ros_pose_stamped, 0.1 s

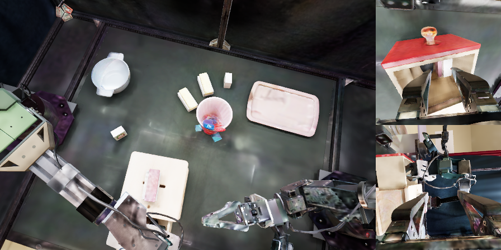R -128 -91 204, -50 87 -2, 0 2 100, 58. L -195 51 63, -2 25 -97, -7 97 25, 38. Camera -116 -45 723, 32 9 -94, 27 -96 0
right_pose: {position: {x: -0.1278, y: -0.0906, z: 0.2042}, orientation: {x: 0.182, y: -0.689, z: -0.677, w: 0.185}}
right_gripper: {position: 0.0581}
left_pose: {position: {x: -0.1953, y: 0.0513, z: 0.0635}, orientation: {x: 0.034, y: -0.991, z: -0.127, w: 0.007}}
left_gripper: {position: 0.0376}

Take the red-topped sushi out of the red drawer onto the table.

right_pose: {position: {x: -0.1279, y: -0.0905, z: 0.2043}, orientation: {x: 0.183, y: -0.688, z: -0.677, w: 0.185}}
right_gripper: {position: 0.0577}
left_pose: {position: {x: -0.1961, y: 0.0535, z: 0.0637}, orientation: {x: 0.034, y: -0.990, z: -0.139, w: 0.011}}
left_gripper: {position: 0.0240}
